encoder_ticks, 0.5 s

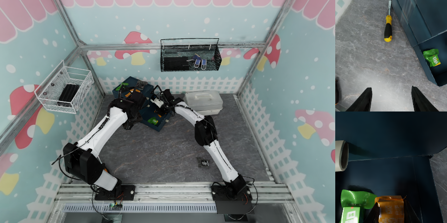R joints 35 152 140 -39 -14 -16, 517 101 59, 36 54 -76, 82 -57 -2, 30. L joints -24 88 85 -72 -23 -54, 318 237 208, 37 27 -89, 56 -83 -1, 58. Camera -136 30 859, 63 0 -78, 0 -100 0
2443,3780,3644,1603,1886,1867,30,1770,3045,3015,1229,1781,1434,58

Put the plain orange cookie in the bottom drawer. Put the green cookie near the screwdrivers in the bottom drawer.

2443,3817,3676,1598,1887,1852,0,1770,3045,3015,1229,1781,1434,58
